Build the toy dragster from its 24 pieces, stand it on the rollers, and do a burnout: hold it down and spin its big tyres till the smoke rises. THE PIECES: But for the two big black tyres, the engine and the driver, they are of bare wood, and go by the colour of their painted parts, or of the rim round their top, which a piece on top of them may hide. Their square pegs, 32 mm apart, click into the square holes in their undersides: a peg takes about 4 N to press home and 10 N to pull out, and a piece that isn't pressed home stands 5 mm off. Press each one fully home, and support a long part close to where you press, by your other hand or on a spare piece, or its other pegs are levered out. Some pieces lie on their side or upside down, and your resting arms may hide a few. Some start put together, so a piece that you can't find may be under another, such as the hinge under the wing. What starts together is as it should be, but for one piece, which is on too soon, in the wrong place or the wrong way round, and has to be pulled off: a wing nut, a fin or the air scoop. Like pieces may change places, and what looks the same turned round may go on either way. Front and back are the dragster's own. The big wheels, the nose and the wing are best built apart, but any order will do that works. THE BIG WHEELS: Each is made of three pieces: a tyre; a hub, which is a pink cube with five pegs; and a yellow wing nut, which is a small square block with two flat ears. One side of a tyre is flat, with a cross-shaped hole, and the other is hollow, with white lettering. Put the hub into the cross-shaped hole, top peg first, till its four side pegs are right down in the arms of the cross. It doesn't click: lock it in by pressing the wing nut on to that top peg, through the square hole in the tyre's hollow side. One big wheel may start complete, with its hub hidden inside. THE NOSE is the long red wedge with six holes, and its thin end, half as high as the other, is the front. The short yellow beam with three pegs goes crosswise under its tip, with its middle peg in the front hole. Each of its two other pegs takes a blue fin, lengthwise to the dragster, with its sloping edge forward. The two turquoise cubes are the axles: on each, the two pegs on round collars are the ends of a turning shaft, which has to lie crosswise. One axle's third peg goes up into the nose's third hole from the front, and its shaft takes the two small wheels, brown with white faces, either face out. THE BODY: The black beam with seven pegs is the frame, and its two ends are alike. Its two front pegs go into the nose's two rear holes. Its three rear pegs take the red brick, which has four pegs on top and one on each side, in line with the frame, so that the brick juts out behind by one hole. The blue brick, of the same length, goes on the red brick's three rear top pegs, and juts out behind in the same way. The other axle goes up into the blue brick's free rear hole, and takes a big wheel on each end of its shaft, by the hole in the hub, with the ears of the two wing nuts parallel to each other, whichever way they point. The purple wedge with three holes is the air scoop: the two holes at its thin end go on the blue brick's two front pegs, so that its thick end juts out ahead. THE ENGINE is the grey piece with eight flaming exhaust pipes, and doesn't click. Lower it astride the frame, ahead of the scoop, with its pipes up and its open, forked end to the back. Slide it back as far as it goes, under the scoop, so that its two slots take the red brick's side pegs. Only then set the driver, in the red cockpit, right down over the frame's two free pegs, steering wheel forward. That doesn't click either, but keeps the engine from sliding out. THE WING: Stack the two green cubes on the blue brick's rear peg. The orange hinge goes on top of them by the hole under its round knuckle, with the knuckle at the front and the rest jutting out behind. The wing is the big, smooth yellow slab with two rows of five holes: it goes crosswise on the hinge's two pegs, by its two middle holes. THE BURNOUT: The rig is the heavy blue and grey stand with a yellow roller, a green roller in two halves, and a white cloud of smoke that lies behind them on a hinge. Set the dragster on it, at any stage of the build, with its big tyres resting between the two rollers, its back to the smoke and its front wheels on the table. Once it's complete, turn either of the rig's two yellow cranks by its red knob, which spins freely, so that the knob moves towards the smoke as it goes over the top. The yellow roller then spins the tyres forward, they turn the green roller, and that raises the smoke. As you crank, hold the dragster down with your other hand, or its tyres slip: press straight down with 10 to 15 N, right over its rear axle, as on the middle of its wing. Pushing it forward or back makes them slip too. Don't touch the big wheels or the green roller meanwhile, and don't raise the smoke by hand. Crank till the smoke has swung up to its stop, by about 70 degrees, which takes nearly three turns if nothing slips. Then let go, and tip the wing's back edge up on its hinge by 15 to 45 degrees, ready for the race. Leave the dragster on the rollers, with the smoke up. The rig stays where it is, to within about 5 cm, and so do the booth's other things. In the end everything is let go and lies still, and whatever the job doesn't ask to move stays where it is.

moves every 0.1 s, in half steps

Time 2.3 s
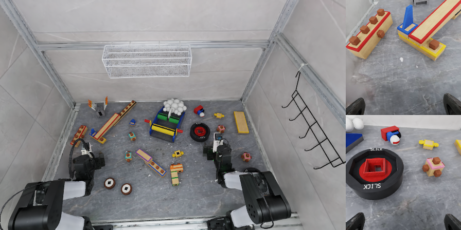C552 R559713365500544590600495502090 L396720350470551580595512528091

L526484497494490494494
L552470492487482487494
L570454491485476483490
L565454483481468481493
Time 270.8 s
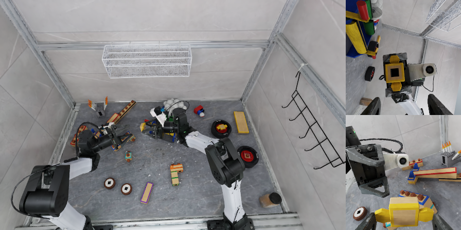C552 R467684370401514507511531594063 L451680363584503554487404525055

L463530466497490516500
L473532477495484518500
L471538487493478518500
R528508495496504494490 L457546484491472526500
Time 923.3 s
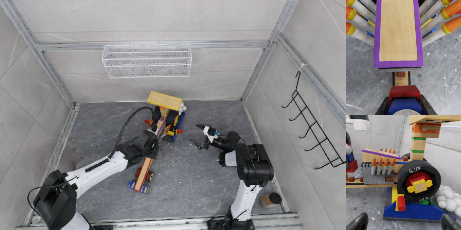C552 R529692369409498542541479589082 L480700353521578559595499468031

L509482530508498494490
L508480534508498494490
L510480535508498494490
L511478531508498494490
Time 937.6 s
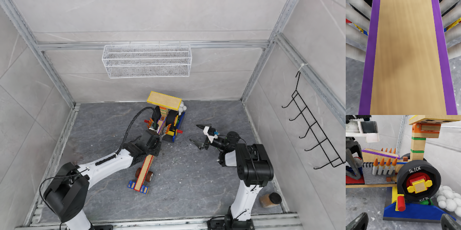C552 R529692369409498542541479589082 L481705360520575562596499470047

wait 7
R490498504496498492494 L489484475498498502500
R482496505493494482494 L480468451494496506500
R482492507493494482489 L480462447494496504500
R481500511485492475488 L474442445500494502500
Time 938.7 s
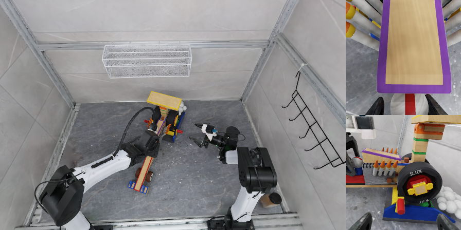C552 R527689370409505540538477589071 L479702356517577561596501472047

R485522511471494471488 L470436447502494502500
R486536509461494466488 L472426453504494502500
R486538503460494464488 L478416461506494500500
R490540494465494470488 L485430473
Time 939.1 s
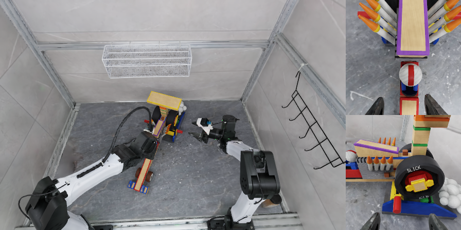C552 R525690374410523537533482592053 L476692350515576563597502474047

R495548488463496474488 L496426506506500500492
R498550490461498476489 L501426532508504504492
R496544496467498480494 L504430540508506504492
R498538500471498483500 L508438546506508504486
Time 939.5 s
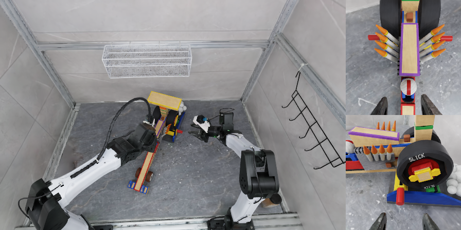C552 R525693374413536533532489594040 L477681354517572567596502474039

R498542496471500487500 L510448542504508504488
R498536498473500487500 L516442543504510502494
R494530500478498489500 L524436543506510498487
R490526502482498491500 L526434547506510496492
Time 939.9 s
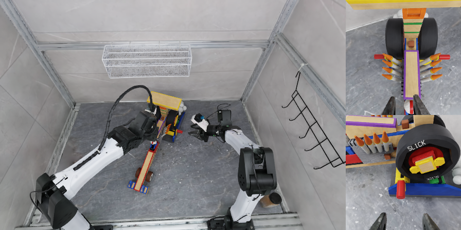C552 R525696375416546530532497595040 L479670364517569570596503473018

R488526499484498493500 L528440547506512496494
R484526501486498495500 L528444553506512496489
R482524503490496498500 L528450555506510496493
R480522505492496500500 L529448557508510496500
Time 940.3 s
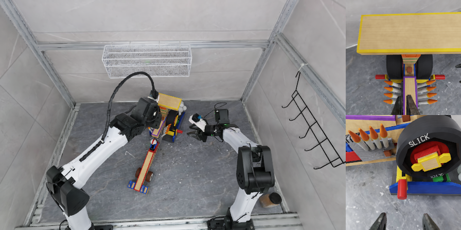C552 R524699375418549528532500595040 L483660375520564574596502472007

R480520505494498500500 L529454561510510496494
R482516505 L529458565512510497492
R484512507 L525466561512508497500
R488512507 L527472559512508495500
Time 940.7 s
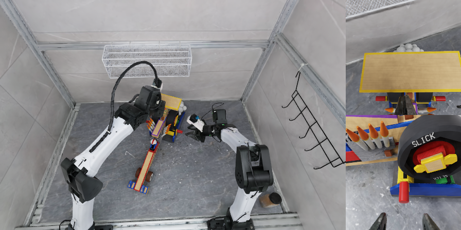C552 R522700375418550527531500595040 L487654386523558578596502471000

R492512506494500504500 L528476553512508495500
R494512506494498504500 L526478547512508493500
R494512504494498504500 L519482529510508494500
R494510504494498504500 L517482525510506494500
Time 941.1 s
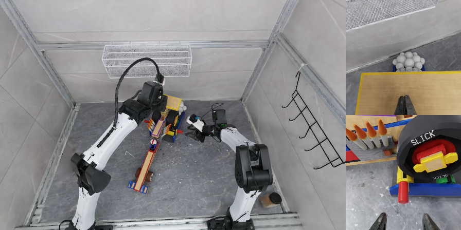C552 R522701376418551527532500595040 L489654393524555580596502470000

R494506504 L519476527512506493500
R494506504 L523472531512506493500
R494506504 L519476527512506493500
R494506504 L517482521510506494500
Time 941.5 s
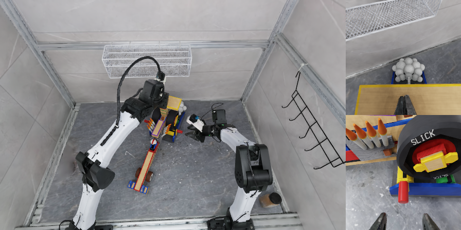C552 R522701376418551527532500595040 L491653397524552582596501471000

R494506504 L513490515508508494500
R494506504 L515492517508508494500
R494504502 L515498515508506494500
R494500500 L514506511506506496500
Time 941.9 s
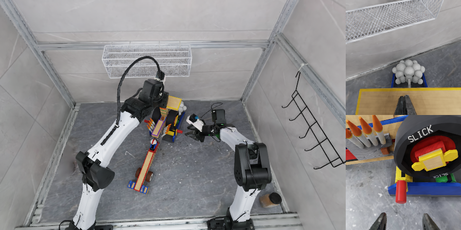C552 R521702376418551527532501595040 L491654398525551582595501470000

R494496498 L514506507504506496500
R494496496 L512488505508506496500
R494498496 L512472503510506494500
R494498496 L510474500508506494500
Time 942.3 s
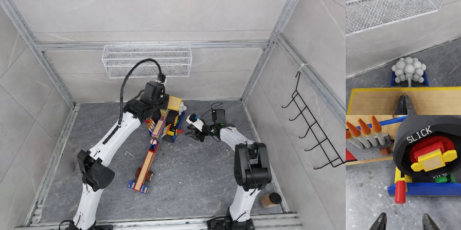C552 R521702377418551527532502595040 L491657399525552582595502470000

R494498496 L510472500508506494500
R494498496 L510472500508506494500
R494498496 L510472500508506494500
R494498496 L510472500508506494500
R496496496 L508472500508506494500
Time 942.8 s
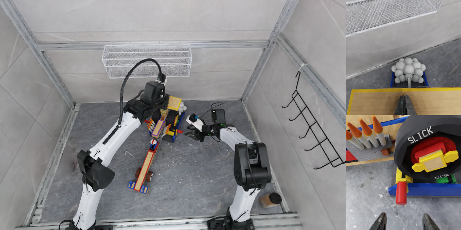C552 R521702376418550526531502595040 L491657399525552582595501470000

R498498496 L508474500508506494500
L504478498506504496500
L502480496504502496500
L500480496
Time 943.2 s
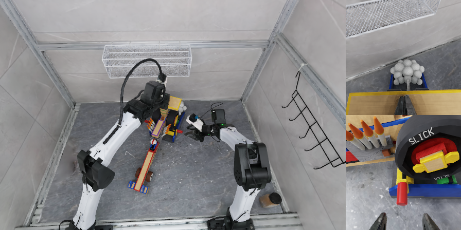C552 R521702376417550526531503595040 L492656399527551582595501469000

L500478496
L500478496
L500478496
L500478496
L500478496
L500478496
L500480496
L498480496
L498482496
L498482496
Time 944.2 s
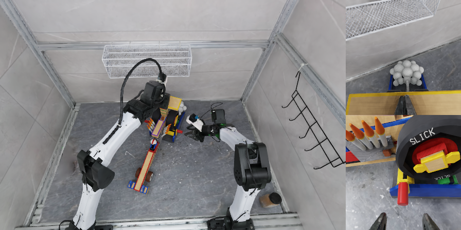C552 R521702376417550525531503595040 L492656400527550582595501468000

L498484496
L498486496
L498486496
R488502501504504500500 L502486490
R474506501506508500500 L507486484
R466514504506508500500 L511488478
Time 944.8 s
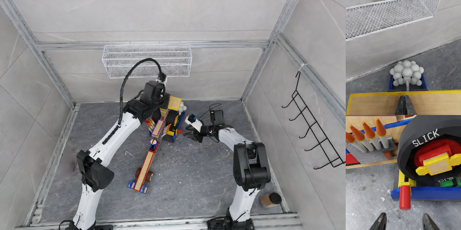C552 R518703375417549525531504595040 L492655399527550582595501468000

R467516511508510498500 L513488479
R477510523510510498500 L511490482
R483514527508510496500 L509490486
R487518523506508496500 L502500494
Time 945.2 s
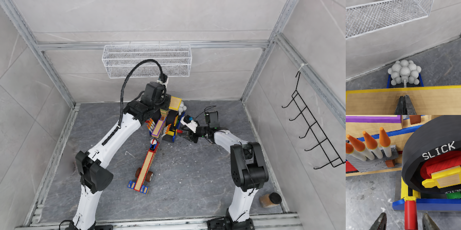C552 R513703376416547527532502595040 L494655397528550582594501467000

R487524519502508496500 L498506498
R491522520502508496500 L496510498
R493518518504508496500 L496510500
R499514518504508496500
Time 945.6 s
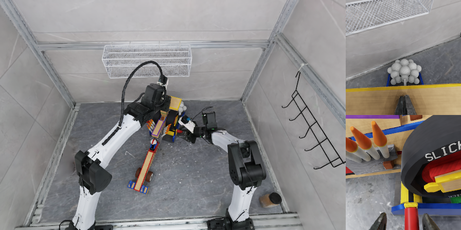C552 R510705377416547527532502595040 L494657397528549582594500467000

R501512516504506494500 L498506498
R503512514504506494500 L498510498
R503512512504506494500 L498516496
R503512512504506494500 L500522496
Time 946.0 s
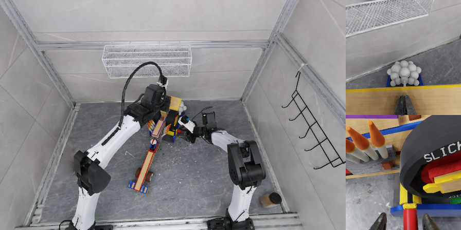C552 R510705377416547528533502594040 L494657398529547583594500467000

R503512512504506496500 L498520496
R503510512504506496500 L498520496
R503510512502506496500 L498520496496498504500
R506512510502506496500 L498522496496498504500
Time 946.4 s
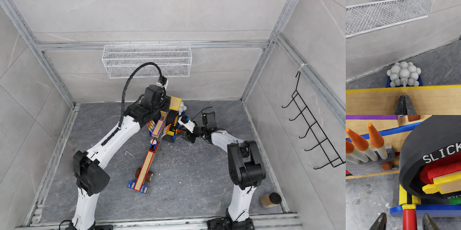C552 R510705377416547528533502594040 L494657398529546584594500467000

R506512510502506494500 L498522496496498504500
R504512510502504494500 L498520496494498504500
R506512510502504494500 L498522496494498504500
R504512510502504496500 L498520496494498504500
R504512510502504496500 L500520494494498504500
R504510510502504496500 L500522494494498504500
R504510510504504496500 L500522494494498504500
R504510510504504496500 L498520496494498504500
R504510510504504496500 L498522496494498504500
R505512514504504496500 L498538494490500508500
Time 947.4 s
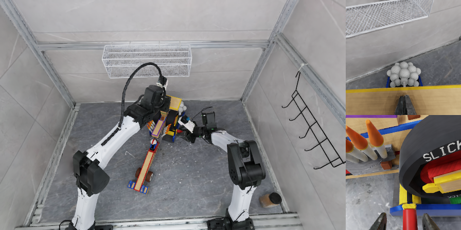C552 R510705377417547528533502594040 L494657398529546584594499467000

R507514516504504496500 L498556492484500509500
R507514514504504496500 L497576488477502513500
R505508514504504496500 L497596484473502517500
R505502514506504496500 L497596484473502517500
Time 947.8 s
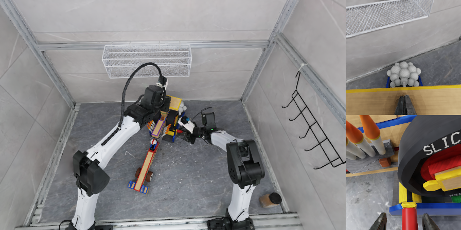C552 R510707378417548528533503594040 L494657398529546584594499467000

R505502514506504496491 L497596484473500517500
R507502514506504496491 L497596484473500517500
R505500514506504496485 L497596484473500517500
R505500512506504496490 L495596484473500517500
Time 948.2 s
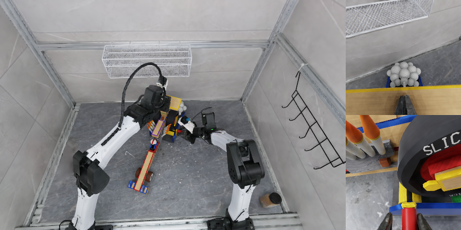C552 R510707378417548528533503594025 L494657398529546584594499467000

R505500512506504496485 L495596484473500517500
R506500510504504496489 L495596484473500517500
R504498506504504496482 L497596484473500517500
R502498506504502498485 L497596484473500517500
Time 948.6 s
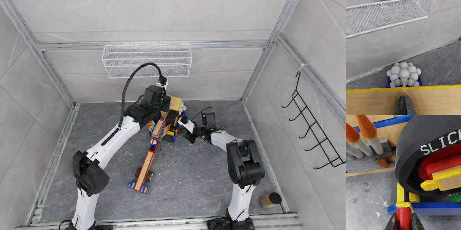C552 R511707378417548529534502594015 L494657398530546584594499467000

R504498506504502498485 L495594486473500517500
R504498506504502498485 L495594486473500517500
R504498504 L495594486473502517500
R504498504 L495594486473502519500
R504498504 L495594486473500519500
R502498504 L497594484473500517500
R502496504 L495594484473500517500
R502496504 L495594486473500517500
R502496504 L495582488475500515500
R502496504 L496570490479500513500
R502496504 L496564490481500511500
R502496504 L498556492483500511500
R502496504 L498552492486500509500
R502496504 L498546492488500509500
R502496504 L500540494488500507500
R502496504 L500534494490500506500
R502496504 L500530496492500506500
R502496504 L500530496492500506500
R502496504 L500530496492500506500
R502496504 L500530494492500506500
R502496504 L500530494490500506500
R502496502 L500530496492500506500
R502496502 L498530496492500506500
R502496502 L500530496492500506500
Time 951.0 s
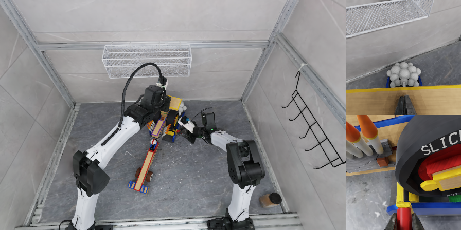C552 R511707378417548529534501594015 L494657398530546584594499467000

R502496502 L500530496492500506500
R502496502 L500530496492500506500
L498530496492500506500
L498530496492500506500
L498530496492500506500
L498530496492500506500
L498548494486500509500
L496568492481500511500
L495582488477500515500
L493596486473500517500
L493596486473502517500
L493596488473500517500
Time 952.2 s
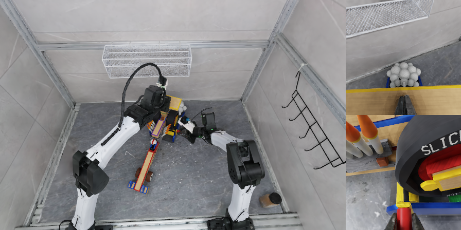C552 R511707378417548529534501594015 L494657398530545584594499467000

L493596486471500519500
L493596486471500519500
L493594488473500519500
L493594488473500517500
L493594488473500517500
L493594488473500517500
R507502520502504498490 L493596486471500519500
R516504541502506496490 L493596486471500519500
R524520553500508494490 L493594486471500519500
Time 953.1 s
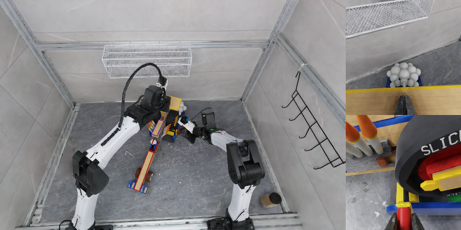C552 R511707379418549529534501594015 L494657398530545584594499467000

R529536565500508492490 L493592488473500517500
R527554561496508494490 L493594488473500517500
R524572549492506494490 L493594488473500517500
R517584533486504495490 L493594488473500519500
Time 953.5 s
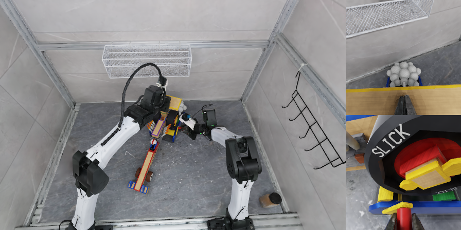C552 R513709385418549531534498594015 L494657398530545584594499467000

R511596519484504497490 L493594488471502519500
R504604500482502497490 L493594488473500517500
R497610486480500499490 L495592488473500517500
R489612467478498501490 L495588488475500517500
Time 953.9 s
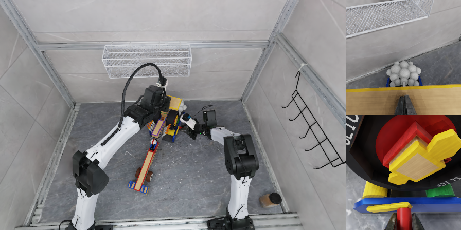C552 R514713388419548532535496594015 L494657398530545584594499467000

R488612453476496501490 L493588488475500517500
R481606439474494503490 L494584490475500515500
R473604423470492505490 L494580490477500515500
R468596410468490507490 L494576490477500515500
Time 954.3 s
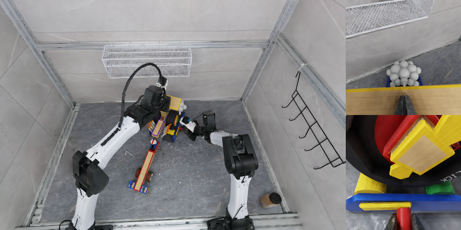C552 R514716389420545539537486592015 L494657398530545584594499467000

R461586396464488508490 L494572492479500513500
R457570386460486508490 L494570492479500513500
R451554378456484510490 L494566492479500513500
R450536374451482512490 L496564492481500511500
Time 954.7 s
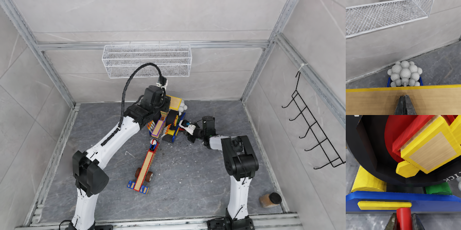C552 R514715388423542547540476588016 L494657398530545584594499467000

R448524372451478514490 L496562494481500511500
R448520376449476516490 L496560494483500511500
R451528384449478514490 L496556494483500511500
R460530406453480512490 L498554494484500509500
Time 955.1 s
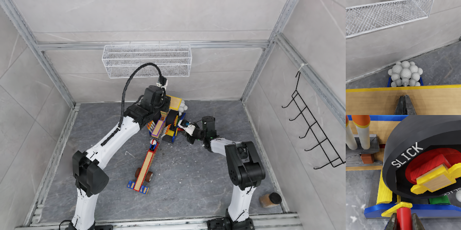C552 R511707381421541546541479589016 L494657397530545584594499467000

R467524426460482508490 L498550494486500509500
R473528443468482507490 L498550496486500509500
R482518461474486505490 L498548496486500509500
R487508475480488503490 L496548496486500509500
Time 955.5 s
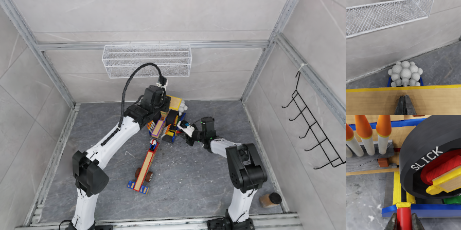C552 R510707377420543541539487591015 L494657397530545584594499467000

R491502484484490501490 L498546496488500509500
R493500486486492501490 L498546496488500507500
R496500492486492501490 L498542496488500507500
R500498498484492499490 L498540498488500507500
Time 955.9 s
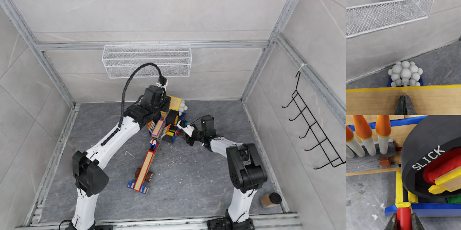C552 R510707377420546538539491592015 L494657397530545584594499467000

R502498500484492499490 L498538496490500508500
R500500504486492501490 L498534498490500506500
R502500510486490503490 L500532498492500506500
R501500512488490505490 L500530498492500506500
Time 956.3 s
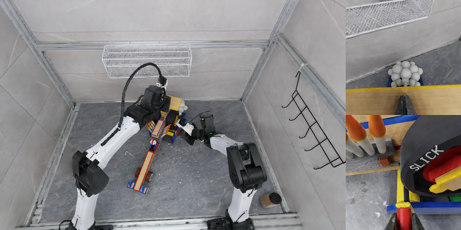C552 R510707377421550534538496592015 L494657397530545584594499467000

R501500512492490506490 L500530498492500506500
R498502506494490508490 L498530498492500506500
R498502504498490508490 L500530498492500506500
R498502504498492508490 L500530498492500506500
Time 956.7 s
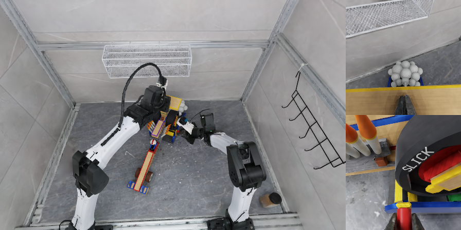C552 R510707377421551533538498593015 L494657397530546584594499467000

R498502504498492508490 L500530498492500506500
R498502504498492508490 L498530498492500506500
R498502504498492508490 L498530500492500506500
R498502504498492508490 L498528498492500506500
R498502504498492508490 L500528498492500506500
R498500504498492508490 L500530498492500506500
R496502500500492506490 L500530498492500506500
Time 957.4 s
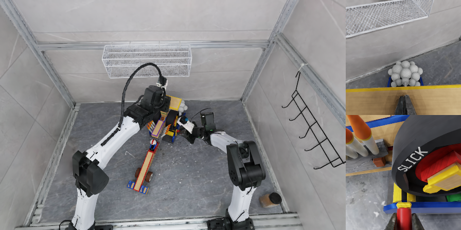C552 R511707378420551532537500593015 L494657397530546584594499467000

R496502498500492504490 L498530498492500506500
R496502498502494504490 L498530498492500506500
R496502498502494504490 L498528498492500506500
R496502498502494504490 L500528498492500506500
R496502498502494504490 L500530498492500506500
R513502523506498500490 L498524498494500504500
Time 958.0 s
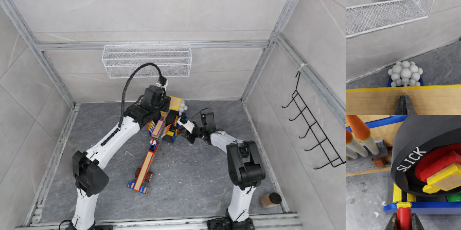C552 R511707378420550532537501593015 L494657397530546584594499467000

R530502547512504497490 L498520498494500504500
R528500545512504497490 L498520498494500504500
R538520548508506492490 L500516498
R548538552503510488490 L500512498496500502500
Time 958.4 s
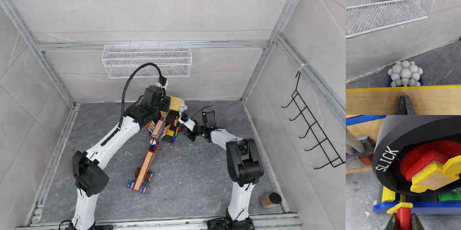C552 R512708383420550532537499593015 L494657397530546584594499467000

R546558554501510488490 L500510498
R540570546499508488490 L500510500
R531584523495506488490 L500510500
R526598507489506487490 L500510500
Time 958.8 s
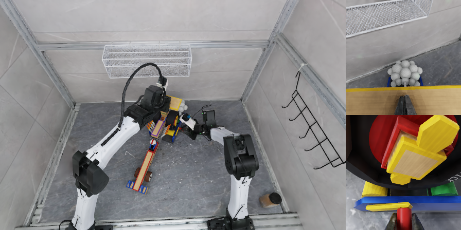C552 R514715387419551530536502593015 L494657397530546584594499467000

R517606487482504489490 L500510500
R507616468476502489490 L500510500
R498612452476500491490 L502508500
R489608439476498493490 L502510500
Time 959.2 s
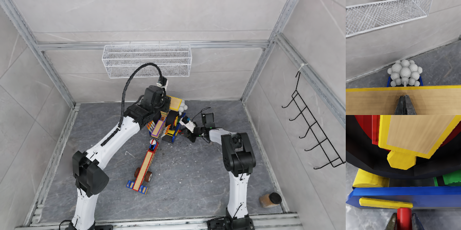C552 R513721386419551528536506593015 L494657397530546584594499467000

R481594429480496495490 L502508500
R474578421480492499490 L500508500
R470560417484490501490 L500508502
R470542419490488504490 L500508502
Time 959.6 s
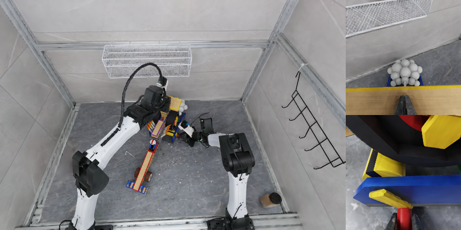C552 R512725381418550527535508593015 L494657397530546584594499467000

R471538427490488502490 L500508502
R477522441496490502490 L502508502
R480512451500490502490 L502508500
R480510453498490500490 L502508502
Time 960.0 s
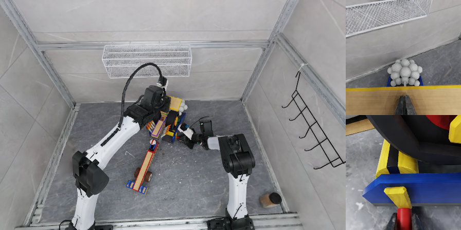C552 R511726379417548529535505593015 L494657397530546584594499467000

R486508461498492500490 L500508502
R489506467500494500490 L500508502
R493504474502494498490 L502508502
R495504478502496498490 L502508502
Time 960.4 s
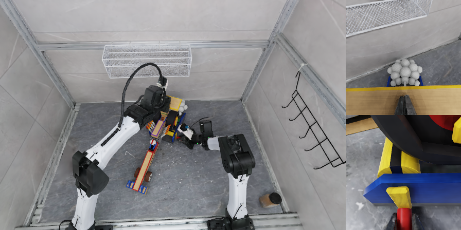C552 R511726379418548530536503593015 L494657397530546584594499467000

R497502482504498496490 L502508502
R499500486506498496490 L500508502
R497500486506498496490 L502508502
R497500484504498496490 L502508502
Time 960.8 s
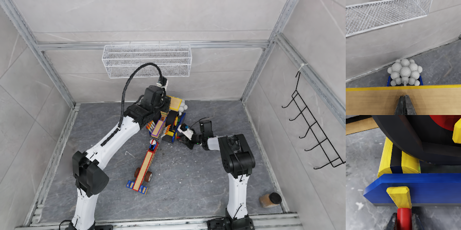C552 R511726379418548530536503593015 L494657397530546583594500467000

R497500484504498496490 L502508502
R497500484504498496490 L502508502
R497500484504498496490 L502508502
R497500484504498496490 L502508502
